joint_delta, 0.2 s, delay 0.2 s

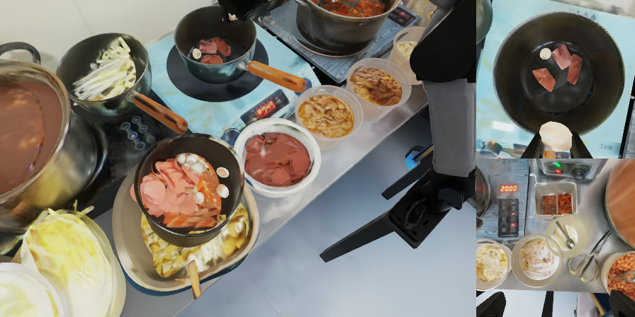R joints -13 75 98 -85 -6 -12, 267 -270 314, 46 2 -89, 1 -100 -1, 92. L joints 17 125 137 -76 6 2, 488 359 230, 43 4 -90, 21 -98 6, 24. Camera 111 665 591, 34 -29 -89, -64 -76 0

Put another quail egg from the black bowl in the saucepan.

R500500500500500500501 L486541515543521483497
